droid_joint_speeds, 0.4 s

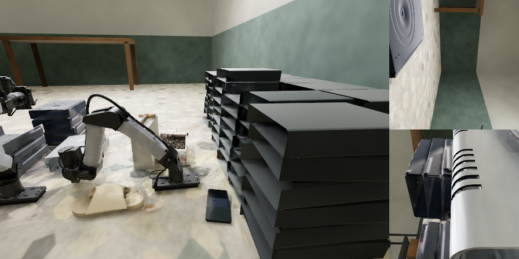R joints 86 137 62 72 68 90, 193 150 85, 95 30 -2, -1 -5 -100, 3. L joints 13 47 39 8 14 -90, 330 345 343, 100 0 -1, 1 1 100, 32. Camera -682 -289 514, 92 -14 -36, -15 -99 0

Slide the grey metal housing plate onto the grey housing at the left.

[0.00, 0.15, 0.04, 0.11, 0.00, 0.01, 1.00, 0.00, 0.00, 0.00, 0.00, 0.00, 0.00, 0.64]
